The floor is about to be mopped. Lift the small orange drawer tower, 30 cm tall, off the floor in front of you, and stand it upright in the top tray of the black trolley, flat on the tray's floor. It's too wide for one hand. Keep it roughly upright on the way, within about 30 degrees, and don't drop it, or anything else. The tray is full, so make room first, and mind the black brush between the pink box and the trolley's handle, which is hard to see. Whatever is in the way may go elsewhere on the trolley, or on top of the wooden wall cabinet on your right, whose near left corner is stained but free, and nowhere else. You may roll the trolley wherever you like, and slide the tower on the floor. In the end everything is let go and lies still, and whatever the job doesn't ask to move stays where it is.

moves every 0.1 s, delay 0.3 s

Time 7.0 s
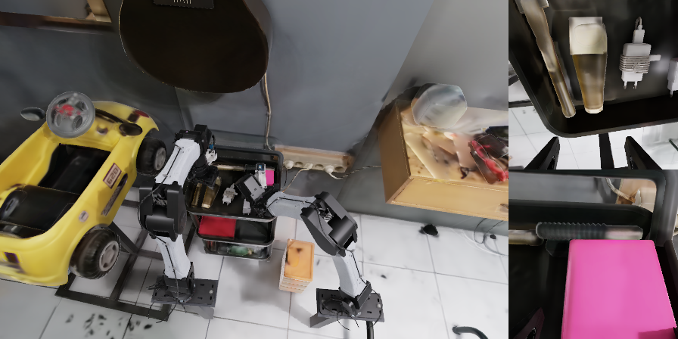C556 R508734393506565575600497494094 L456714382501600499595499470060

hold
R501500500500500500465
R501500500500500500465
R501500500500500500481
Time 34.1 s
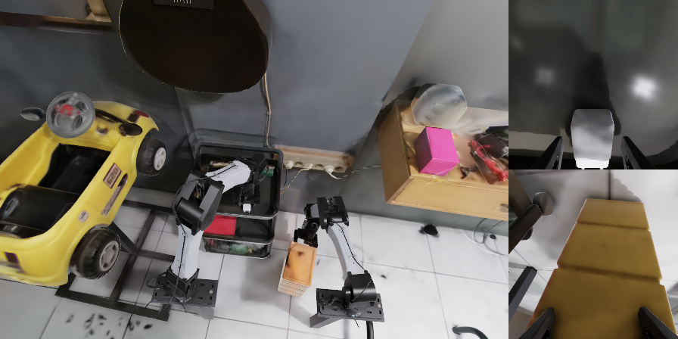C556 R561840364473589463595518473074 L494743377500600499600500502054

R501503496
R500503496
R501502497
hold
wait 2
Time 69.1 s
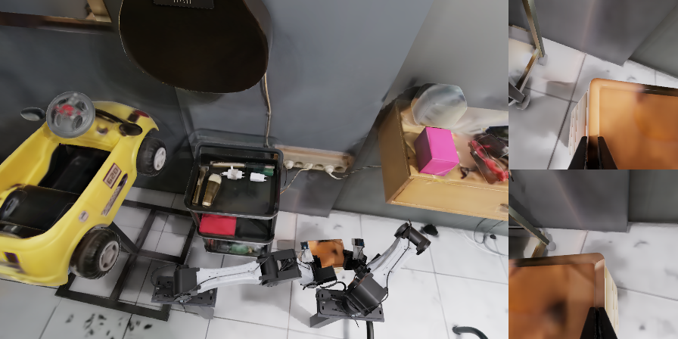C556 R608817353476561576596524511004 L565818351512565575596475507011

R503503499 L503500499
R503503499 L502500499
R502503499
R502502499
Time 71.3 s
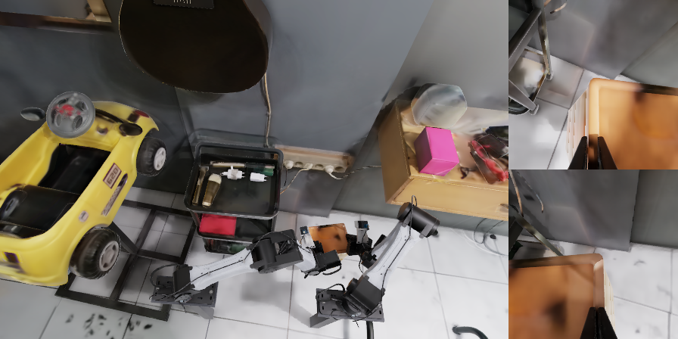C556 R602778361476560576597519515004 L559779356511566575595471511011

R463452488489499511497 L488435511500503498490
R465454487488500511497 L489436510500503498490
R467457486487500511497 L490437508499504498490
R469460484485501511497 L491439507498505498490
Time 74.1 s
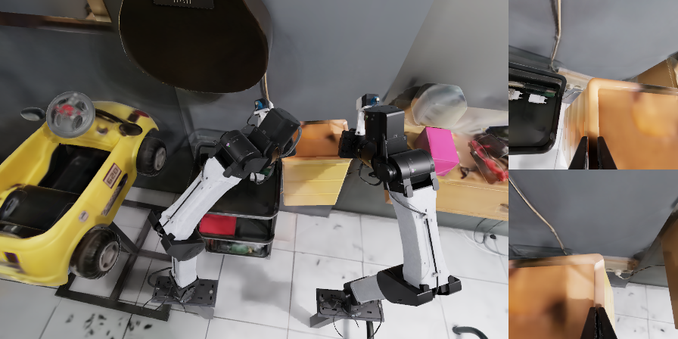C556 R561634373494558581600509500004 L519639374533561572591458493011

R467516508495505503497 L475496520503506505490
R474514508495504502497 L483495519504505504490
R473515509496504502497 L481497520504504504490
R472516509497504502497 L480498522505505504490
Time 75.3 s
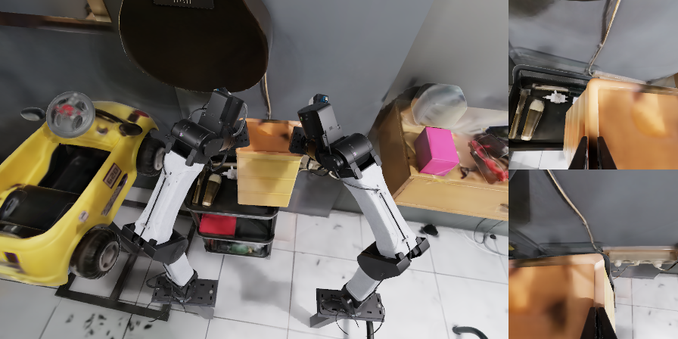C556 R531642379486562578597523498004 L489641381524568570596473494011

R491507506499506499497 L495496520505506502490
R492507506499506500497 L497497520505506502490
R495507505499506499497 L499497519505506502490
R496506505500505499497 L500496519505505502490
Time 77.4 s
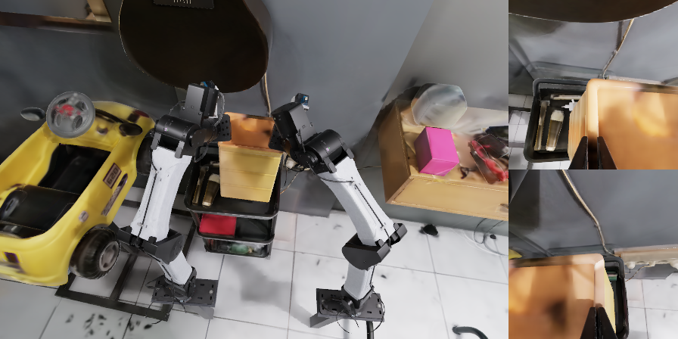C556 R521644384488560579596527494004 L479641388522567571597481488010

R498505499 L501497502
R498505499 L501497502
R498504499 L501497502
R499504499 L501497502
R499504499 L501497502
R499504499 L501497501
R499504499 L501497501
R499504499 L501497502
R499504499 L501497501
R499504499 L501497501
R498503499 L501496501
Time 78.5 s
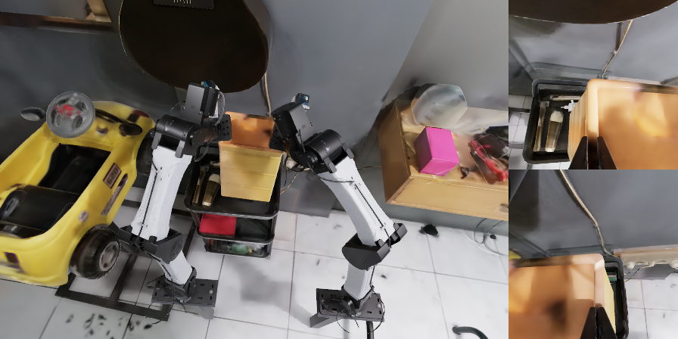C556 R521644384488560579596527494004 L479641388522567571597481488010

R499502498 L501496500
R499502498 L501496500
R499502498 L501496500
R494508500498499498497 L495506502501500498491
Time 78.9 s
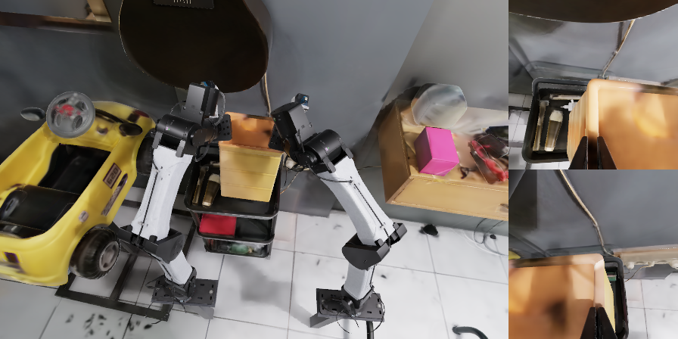C556 R521645384489560579596527493004 L479642388522567571597480489010

R488515503498499496497 L489516504501500496491
R485522505498499496497 L484525505501500495491
R483526505499499496497 L481527504502501496491
R488526504 L486525502503501498491
R494523502 L492521501505502500491
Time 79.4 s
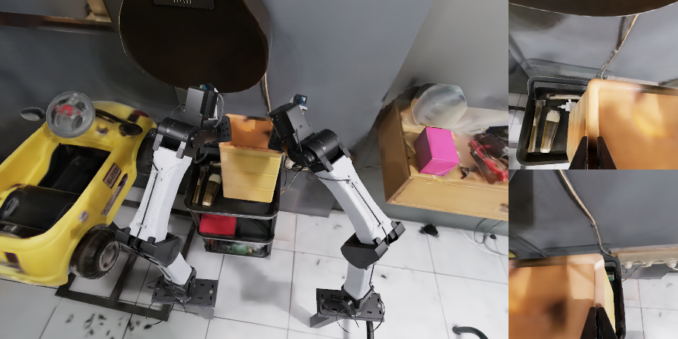C556 R520648385491562578597524493004 L478646389524568570597477489010

R501520500504501501497 L498517500506502500491
R504515498505502502497 L500513499507502500491
R504507498505501502497 L500505499508502500491
R503502498505501502497 L500501499507502500491
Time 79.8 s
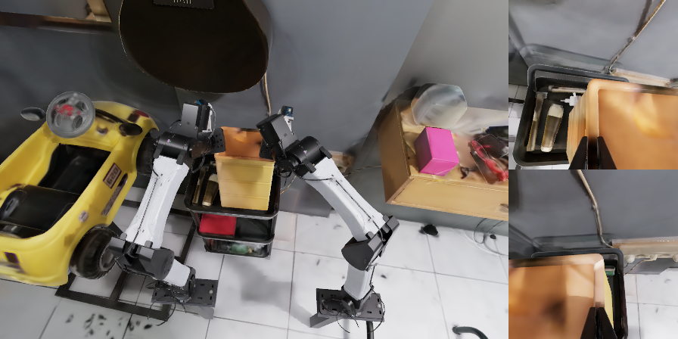C556 R516663387492566575598520494004 L474662390524570567596475492010

R504499498505501502497 L500497499507502500491
R504500498504501502497 L500499498506502500491
R503503497 L499504497505502500491
R501506497 L498508496503502501491
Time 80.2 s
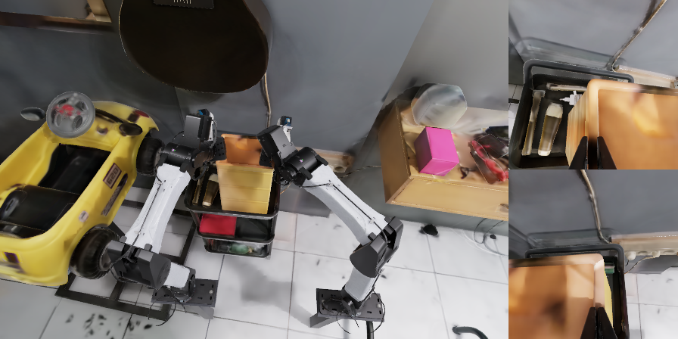C556 R516669387491564577598521494004 L474667390525568569596474492010

R501508496 L497510495
R501508495 L497510495499502503491
R499510494 L496512493497502503491
R498512492 L495514491496502503491
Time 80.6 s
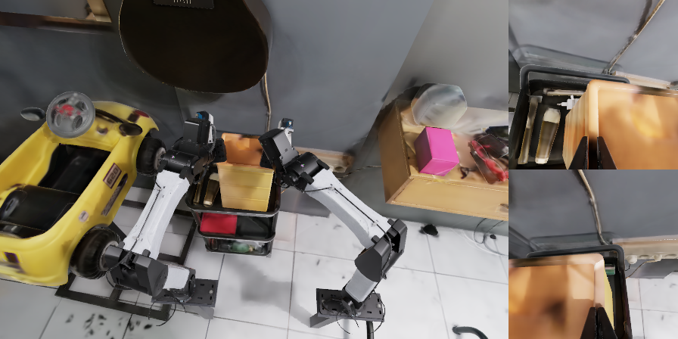C556 R516669387491560579597522494004 L474668391526563573595472490010

R497514491497501499497 L494517489496502503491
R497515490497501498497 L494518488496502504491
R498516490496501498497 L495518488495502504491
R500516492495501499497 L496517489494502504491
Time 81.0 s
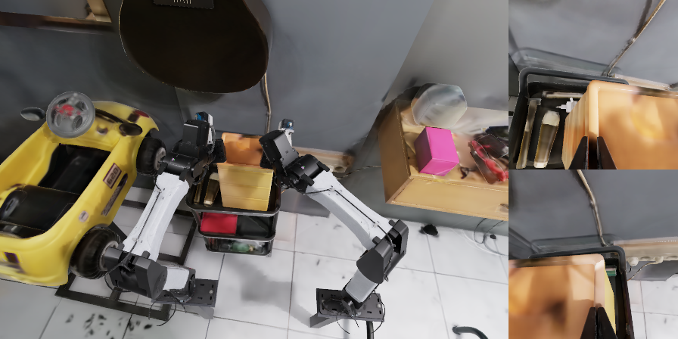C556 R516669387490559580597523495004 L474668391527561574595471489010

R500516492495500499497 L497517490493502504491
R500516493494500499497 L497517490493502505491
R500516493494500498497 L497517490493502505491
R500516493494500498497 L497517490493502505491
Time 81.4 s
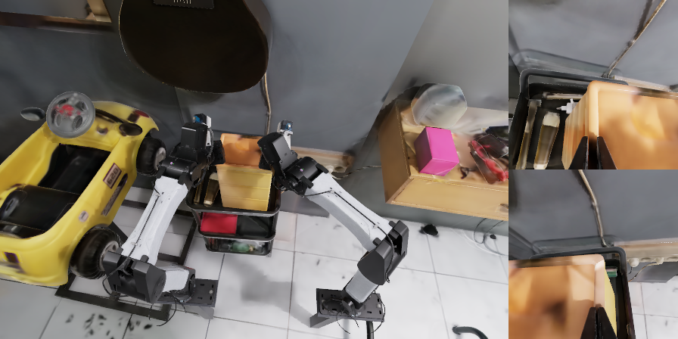C556 R516669386491558581597523495004 L473668391527560575595471489010

R500516493494500498497 L497517490493502504491
R500516493494500498497 L497517491493502504491
R500515493494500498497 L497517491493502504491
R501515494494500498497 L497516491493502504491
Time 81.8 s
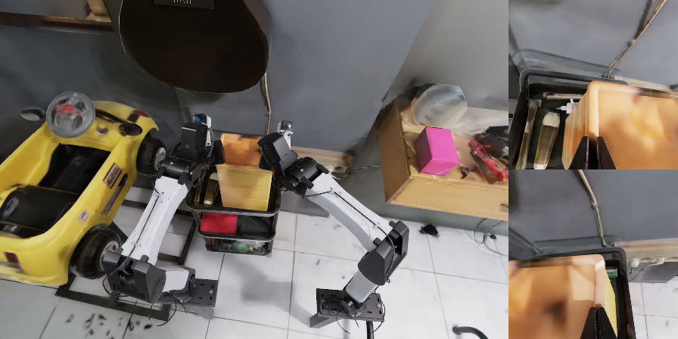C556 R516669386491557581597523495004 L473668390527560576595471489010

R501514495495499498497 L498516491493502504491
R501513496496499497497 L498515492493501503491
R502513497496499496497 L498514492493501503491
R502513498496499496497 L499514493494500502491
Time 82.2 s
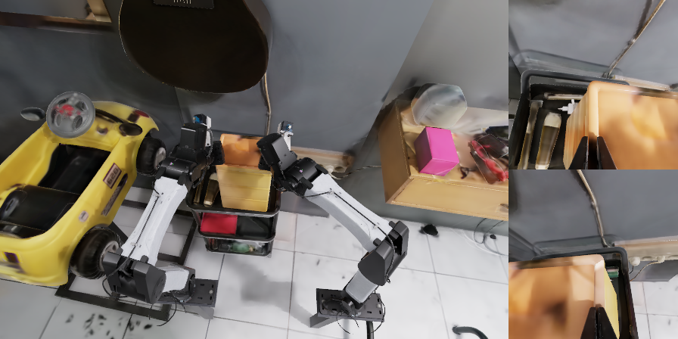C556 R515669386491557581597525493004 L473668390527560575595472488010

R502513498496499496497 L499513493494500502491
R503513498496499496497 L499513494494500501491
R503513498496499496497 L499512494494500501491
R503513499496499496497 L500511495495500501491
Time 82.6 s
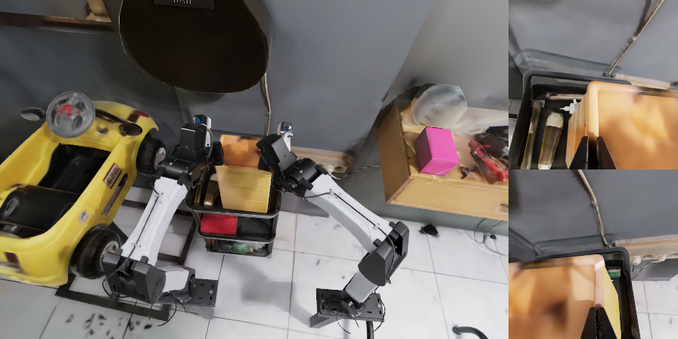C556 R515669385490557581596525493004 L472669390527561575596473487010

R504513499496499496497 L500510496495500501491
R504513499496499496497 L500510496496500501491
R504513499496499496497 L499509497496500500491
R504513499496499496497 L500509497496500500491
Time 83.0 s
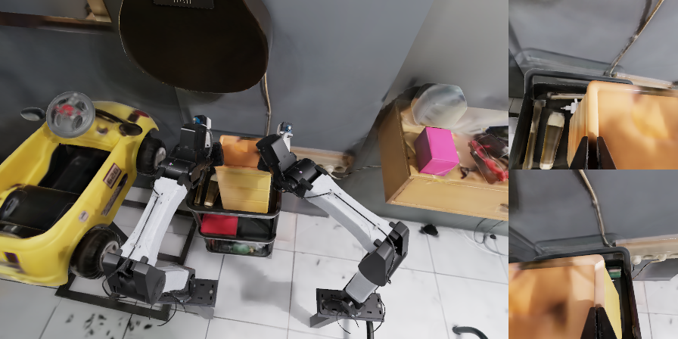C556 R515669385490557581596526494004 L472669390526561575596474488010

R504513499496499496497 L500509496496500501491
R503501499496499496537 L500500498496500501531
R502489499496499496537 L500490499496500501531
R502471500497499496525 L500475504497499500524
R498453503 L504460510
R507446490504499500500 L502447511506500496500
R517448477505499501500 L499436510510500495500
R519462475504499500500 L496439505513500494500
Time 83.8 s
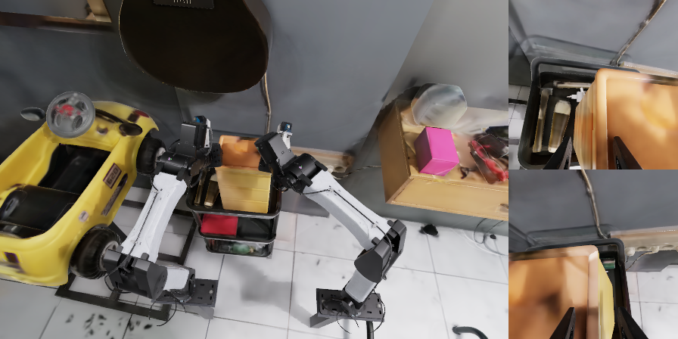C556 R515667383493565576597521492039 L470670387522572566597478492039

R517462483506500501500 L492448503513500494500
R513462492508500503500 L492460502512500495500
R509464497509500503500 L495460503513500495500
R507466499510500503500 L497455505516500494500
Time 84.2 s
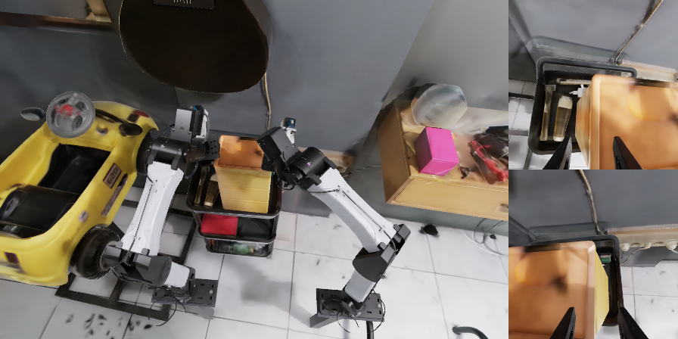C556 R519661375493568573598518492039 L468661385522574564597478492039

R504466501510500504500 L500454509517500494500
R503465503511501505500 L500454510518500494500
R503465505511501505500 L500454512518500494500
R503465506512501505500 L499455512518500494500
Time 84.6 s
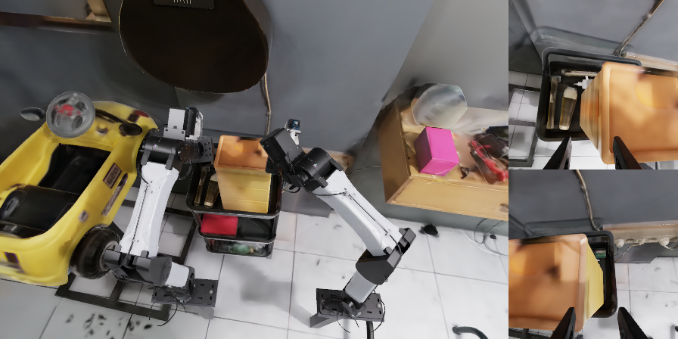C556 R520660372494570572598517492039 L465660381521577561597479493039

R503466507512501505500 L499455512518500494500
R502466507512500505500 L500455512519500494500
R501469507511500505500 L502457513519500494500
R500476506508500504500 L503458515519500494500
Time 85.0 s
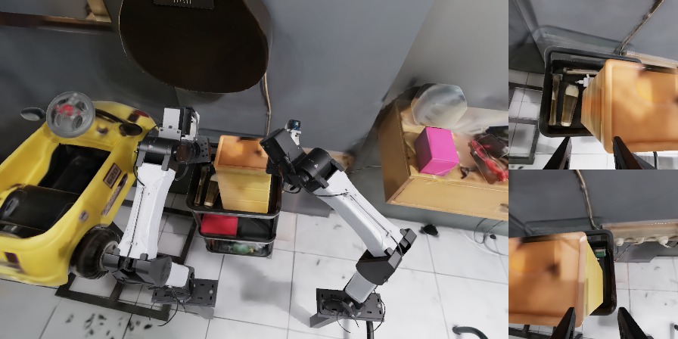C556 R521659372494569572598517492039 L463659379522577560597478493039

R499488505505500502500 L504459517519500494500
R498498504 L504460518519499494500
R499504502 L503460518519499495500
R499506501 L503460518519499495500
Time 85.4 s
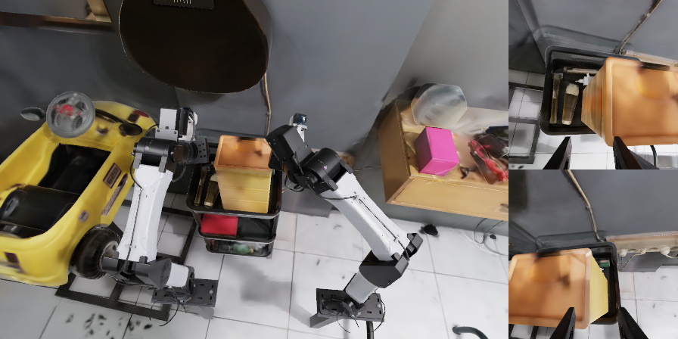C556 R521650373491561579597523493039 L463658378522577560597478492039

R500507501 L503461518518499495500
R500507500 L503467518516499495500
R500506500 L503476517512499496500
R500504500 L502485515509499498500
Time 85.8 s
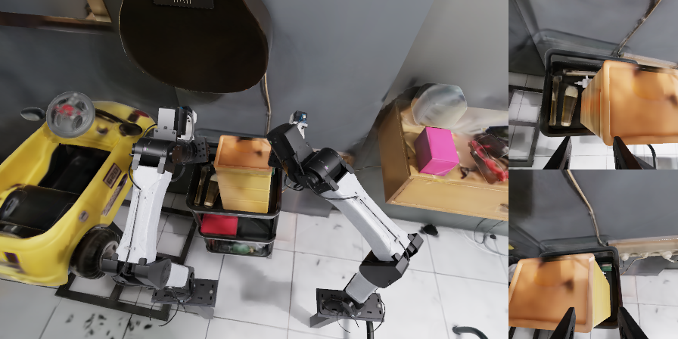C556 R521650374491560579597523494039 L463655378523574563597477491039

R500503500 L502489513507500499500
R499503499 L501492510505500499500
R499502499 L501496507503500500500
L501499504
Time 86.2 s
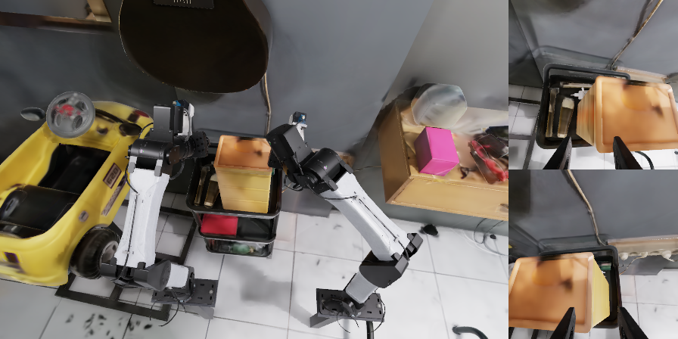C556 R521651374491561579597522493039 L464649381525567570596474490039

L500501502
L500502501
L500503500
L500502500
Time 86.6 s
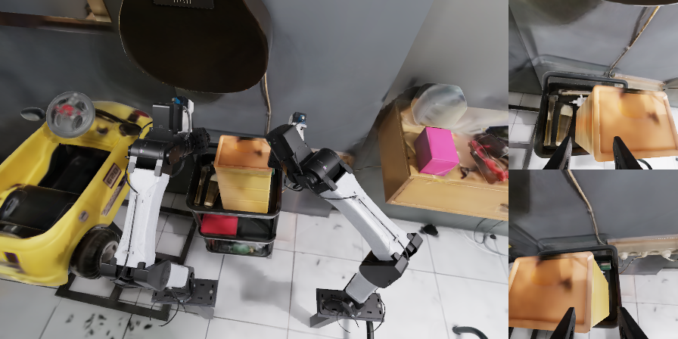C556 R521651374492561579597522493039 L464647383526564572596474489039

L500502499
hold
hold
hold
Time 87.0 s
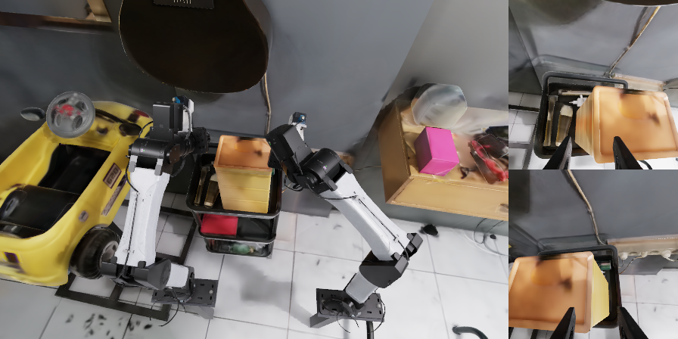C556 R521651374492561579597522493039 L464648383526564572596474489039

hold
hold
hold
hold
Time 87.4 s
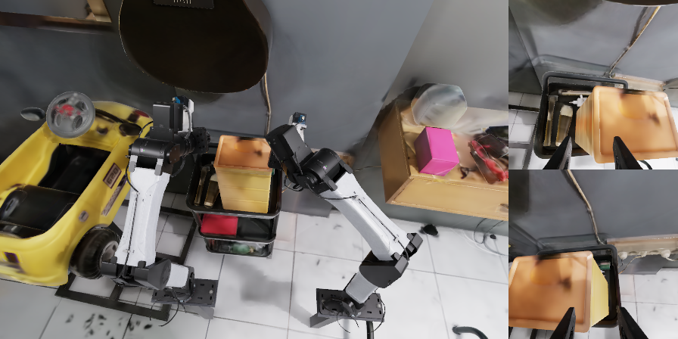C556 R521651374492561579597521493039 L464648383526564572596474489039

hold
hold
hold
hold
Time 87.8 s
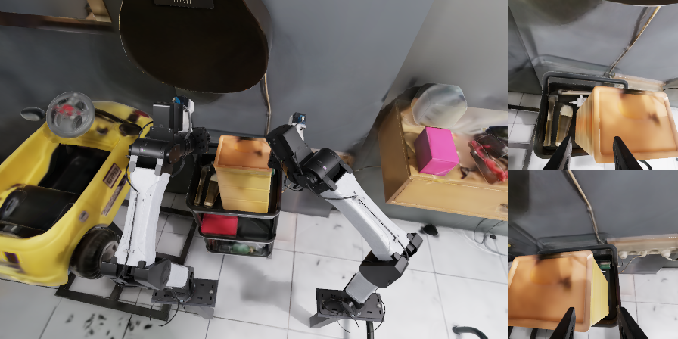C556 R521651374492562578597522494039 L464648383526564572596474489039

hold
hold
hold
hold
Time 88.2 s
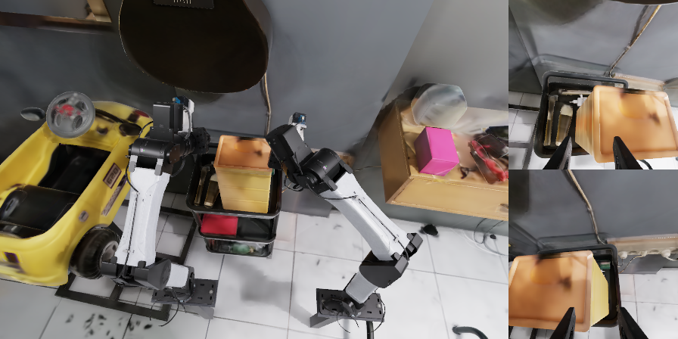C556 R521651374492562578597522494039 L464648383526565572596474489039

done
